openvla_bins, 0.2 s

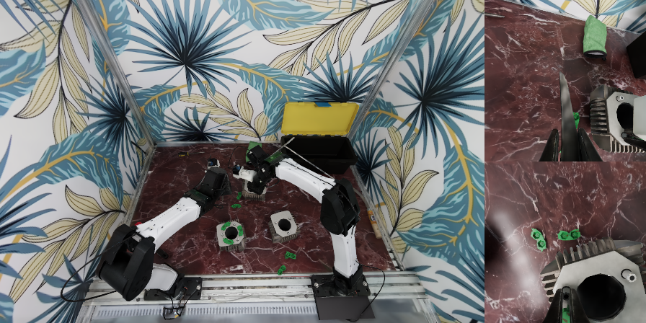R 39 120 889, -33 50 80, 36 -72 60, 7. L -80 86 856, 18 -18 97, 96 -18 -22, 17. Camera 880, 1 -62 -78

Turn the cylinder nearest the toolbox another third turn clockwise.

124 126 129 128 145 149 0 128 128 128 128 128 128 0
